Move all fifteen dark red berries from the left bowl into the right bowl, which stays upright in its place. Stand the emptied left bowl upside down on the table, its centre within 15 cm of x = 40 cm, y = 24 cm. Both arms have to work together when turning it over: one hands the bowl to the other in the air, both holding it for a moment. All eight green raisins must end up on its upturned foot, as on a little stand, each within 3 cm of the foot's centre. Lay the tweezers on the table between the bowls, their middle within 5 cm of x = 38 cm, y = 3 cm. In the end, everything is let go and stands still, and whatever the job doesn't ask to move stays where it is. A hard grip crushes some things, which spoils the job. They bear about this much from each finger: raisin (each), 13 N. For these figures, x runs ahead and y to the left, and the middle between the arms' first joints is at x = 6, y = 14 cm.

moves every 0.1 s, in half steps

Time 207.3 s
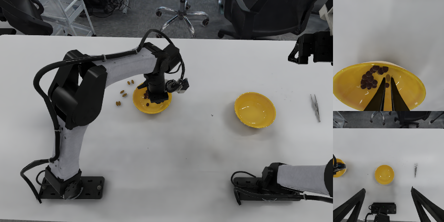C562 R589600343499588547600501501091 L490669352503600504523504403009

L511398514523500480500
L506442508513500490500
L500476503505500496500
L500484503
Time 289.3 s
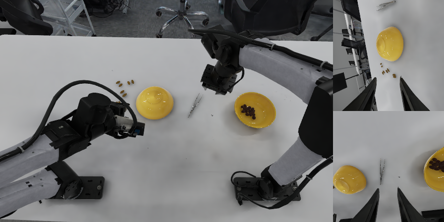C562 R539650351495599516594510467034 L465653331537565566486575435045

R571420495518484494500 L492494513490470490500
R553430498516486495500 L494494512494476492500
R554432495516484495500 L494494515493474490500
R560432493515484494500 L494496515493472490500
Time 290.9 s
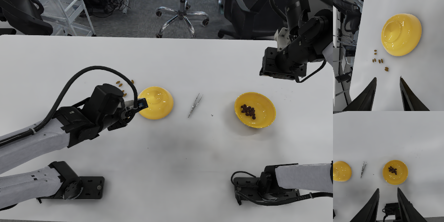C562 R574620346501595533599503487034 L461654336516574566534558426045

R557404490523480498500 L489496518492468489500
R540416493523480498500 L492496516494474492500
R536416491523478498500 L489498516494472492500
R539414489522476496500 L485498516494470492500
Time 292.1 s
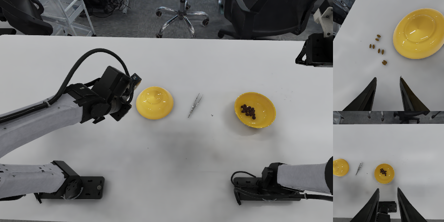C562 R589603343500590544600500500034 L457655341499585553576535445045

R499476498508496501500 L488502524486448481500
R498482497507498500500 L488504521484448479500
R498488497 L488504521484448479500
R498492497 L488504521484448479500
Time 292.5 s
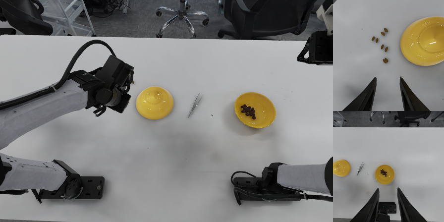C562 R589601343499589546600501501034 L455655344494590544591523465045

R499496498 L490506520484450479500
R499498498 L490508520484450479500
L492510519483450480500
L492510519483450480500
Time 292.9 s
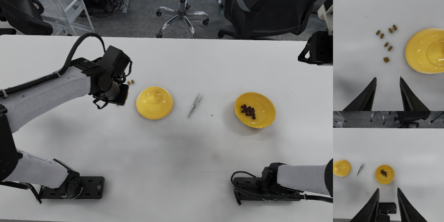C562 R589600343499588547600501501034 L453655347493594534598512487045

L492512519483450480500
L492514519481452482500
L492516519481452482500
L493518518482454483500
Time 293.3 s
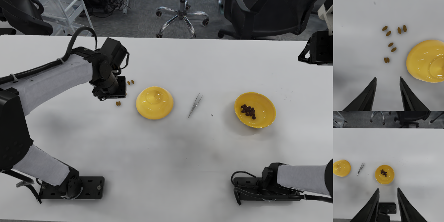C562 R589600343499588547600500501034 L452657349495597524600504508045

L492522516481454484500
L491526514479456486500
L491534514479458486500
L492538513479460488500
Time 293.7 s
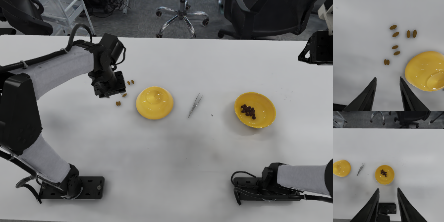C562 R589600343499588547600500501034 L450660352499599512594497533045

L496542508482470493500
L498542504485480496500
L497538502487488500500
L495534504490492500500
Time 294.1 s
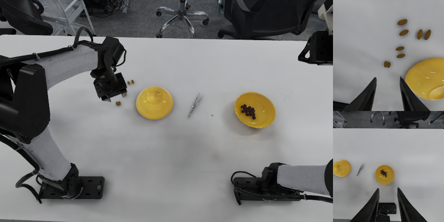C562 R589600343499588547600500501034 L450666352500600504590498543045

L495528506493494500500
L495526506494496502500
L496526508496496501500
L496526508
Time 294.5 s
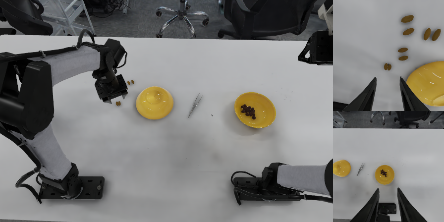C562 R589600343499588547600500501034 L450669352500600501590499544045

L495526506497496502500
L492522503495496504500
L493520500495498504500
L492514503
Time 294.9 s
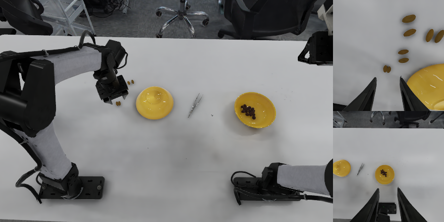C562 R589600343499588547600501501034 L450671352500600500589500545045

L492512503
L492512503
L492512503
L495510504
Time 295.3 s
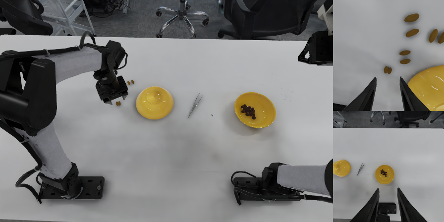C562 R589600343499588547600501501034 L450672352500600499589501546045

L496504505
L498500504
L498498504
hold
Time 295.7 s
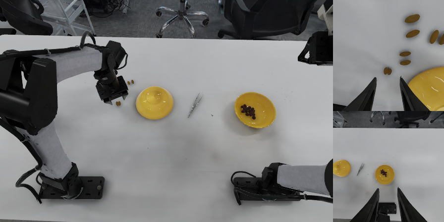C562 R589600343499588547600501501034 L450672352500600499589501546045

hold
hold
L497500502500510500482
L497500502501518502482
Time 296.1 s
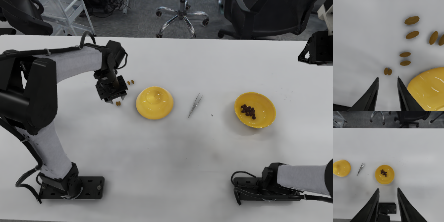C562 R589600343499588547600501501034 L449672353499600500589501545035

L497502502501526502491
L497502502501530502500
L497510500498526501500
L496516498497518502500
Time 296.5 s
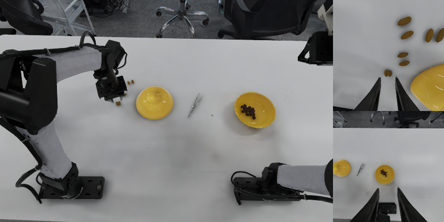C562 R589600343499588547600501501034 L449673353499600500594501534027

L498520497496512501500
L499518496496508501500
L499518496496506501500
L501520494496504501500
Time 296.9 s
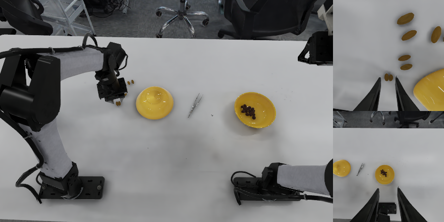C562 R589600343499588547600501501034 L449675354498600499595502532027

L501518494
L500512493
L500508493
L498508491
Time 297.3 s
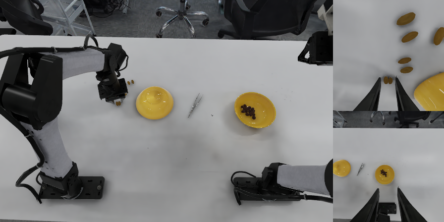C562 R589600343499588547600501501034 L449677354498600499595502532027

L498506491
L498506491
L498506491
L498506491
L498506491
L498506491
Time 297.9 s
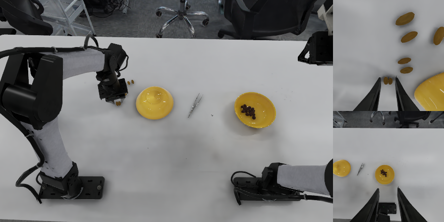C562 R589600343499588547600501501034 L449677354498600499595502531027

L498506491
L500504493
L501502494
hold
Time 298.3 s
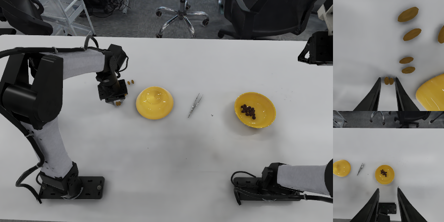C562 R589600343499588547600501501034 L448677353498600498595503530027

hold
hold
hold
L502500499500500500491
L502500499500500500491
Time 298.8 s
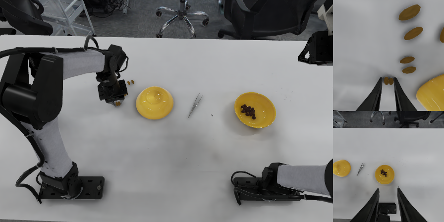C562 R589600343499588547600501501034 L448677353498600498595503530020

L502500499500500500495
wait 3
L503464510510500497500
L506430518522500493500
L509396528533500491500
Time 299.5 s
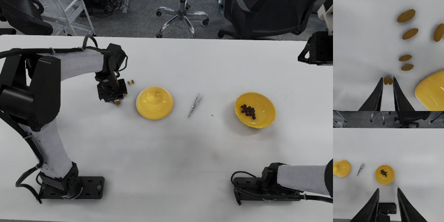C562 R589600343499588547600501501034 L449674354499600502595501530018

L511374534540500487500
L508408527528500491500
L504446515516500495500
L503472510508500497500
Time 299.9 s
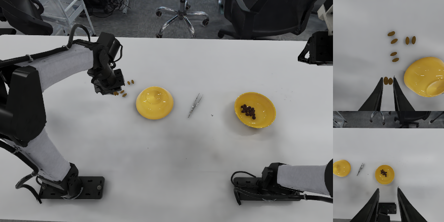C562 R589600343499588547600501501034 L450663357503599514595493530018

L502476509506500498500
L504476509506500498500
L504476509506500498500
L503476510508500497500
L504476512508500497500
L504482509506500498500
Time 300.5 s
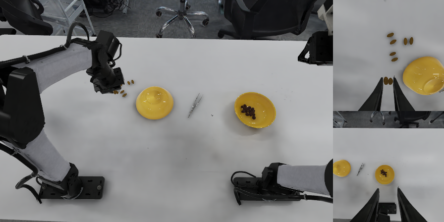C562 R589600343499588547600501501034 L450661357503599516595492530018

L502492506
hold
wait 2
L519500498498516501500
L538498497496530505500
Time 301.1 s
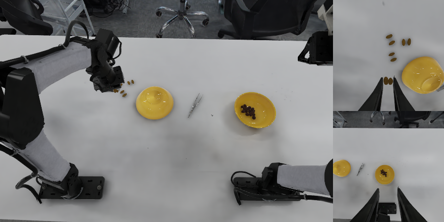C562 R589600343499588547600501501034 L451659358504599517596492528018

L550498497495544506500
L558508494493550508500
L556520491490552510500
L554524489488554511500
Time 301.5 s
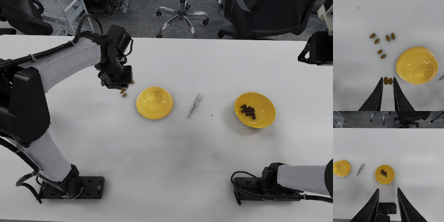C562 R589600343499588547600501501034 L458657357504599515600494508018

L556520491488554511500
L555520494488554511500
L555520494490554510500
L557522493490554510500
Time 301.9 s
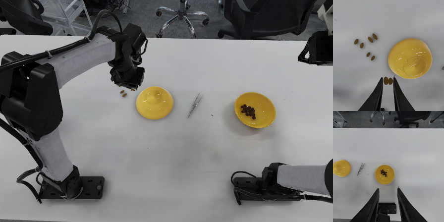C562 R589600343499588547600501501034 L469656357503599511598499478018

L556520491490554510500
L557522493490556510500
L551526492488552511500
L545530494488546511500
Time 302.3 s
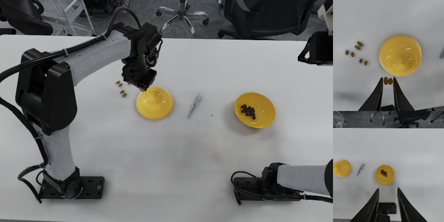C562 R589600343499588547600501501034 L477656356502600507589502454018

L532532493490536507500
L519540496492524506500
L511542494490516507500
L508546494490512507500
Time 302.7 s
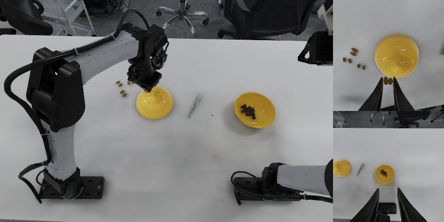C562 R589600343499588547600501501034 L480658356500600505583502445018

L508546494490510507500
L507544492490508507500
L507544492490508507500
L507544492492508506500
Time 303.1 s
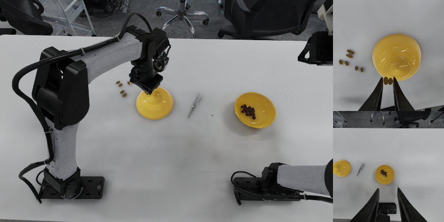C562 R589600343499588547600501501034 L481661356499600502582502442018

L505536494492508506500
L504532492494506505500
L505530494494504505500
L502530493494504505500
L502530493494504505500
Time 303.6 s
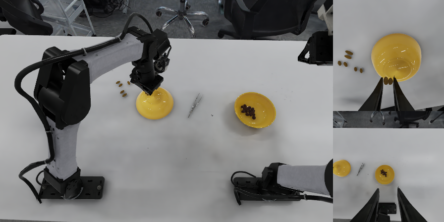C562 R589600343499588547600501501034 L481662355498600502581502441018

L502528493494504505500
L504524495495504504500
L502514496
L502504499
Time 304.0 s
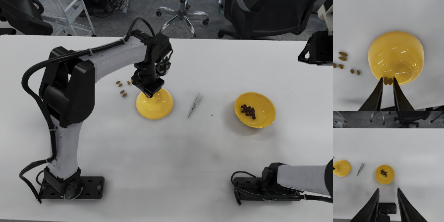C562 R589600343499588547600501501034 L481665354496600499580502440018

hold
hold
L500502500500500500506
L500502500500500500506
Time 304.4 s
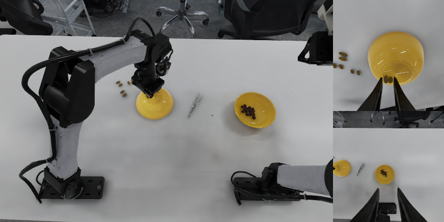C562 R589600343499588547600501501034 L481665354497600499580502440022

hold
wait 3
L498474504506500495500
L496446508513500490500
L475440514514504492521
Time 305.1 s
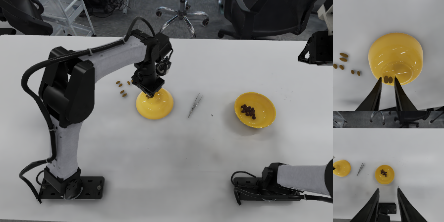C562 R589600343499588547600501501034 L482664355497600500580502440023

L454434519514506492520
L431452524514510495509
L410472527509512498500
L416482520507514500500
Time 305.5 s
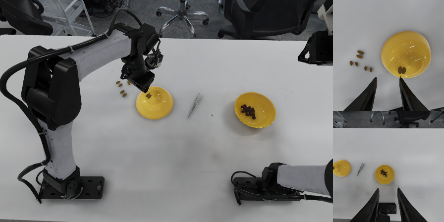C562 R589600343499588547600501501034 L472659359500600505577503436043

L417486519507518500500
L416486520507520500500
L423484517507518500500
L434502515506516501500
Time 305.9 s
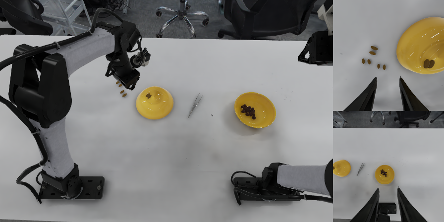C562 R589600343499588547600501501034 L460661363500600507572504431043

L446514511501514502500
L455514503500510503500
L468522501497506502500
L479532496494504502500
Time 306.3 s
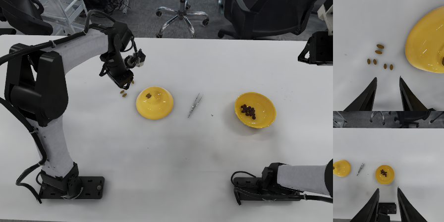C562 R589600343499588547600501501034 L456664365500600508568505427043

L482538493492502503500
L483538490491500504500
L481532492492498503500
L482526493494498502500
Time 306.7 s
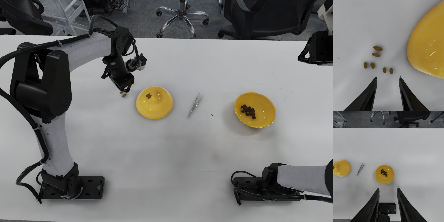C562 R589600343499588547600501501034 L455668365499600505567504425043

L482524493494498502500
L482526493494496502500
L483526490494496502500
L483520490494496502500
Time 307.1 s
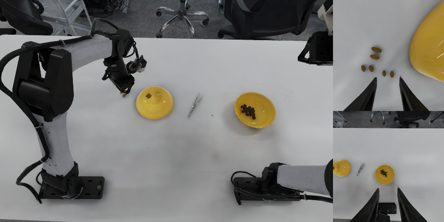C562 R589600343499588547600501501034 L455671365499600504566504425043

L483514490494496502500
L484510492
L485508494
L485506494
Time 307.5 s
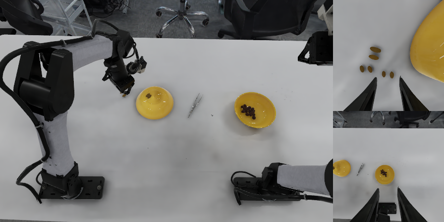C562 R589600343499588547600501501034 L455672365499600503566503425043

L485506494
L487506492
L492504493
L496502495
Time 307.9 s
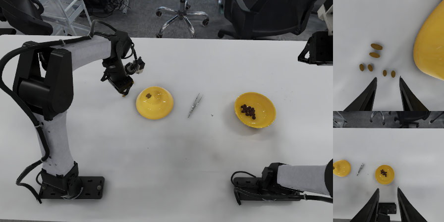C562 R589600343499588547600501501034 L453673365498600502567503426043

hold
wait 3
L500506500500500500494
L499512498498498501494
L499516498
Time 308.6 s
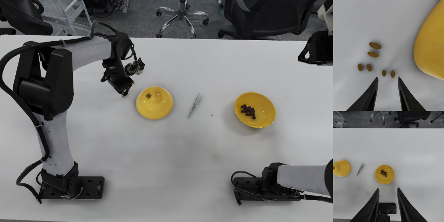C562 R589600343499588547600501501034 L453674364498600501567502426038

L500520500497498502500
L500520500
L501520502498496501500
L502512503
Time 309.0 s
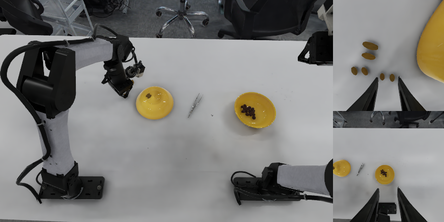C562 R589600343499588547600501501034 L453676363497600499567501426038

L501508504
L502504506
L502502506
L502502506
L502502506
L501502504
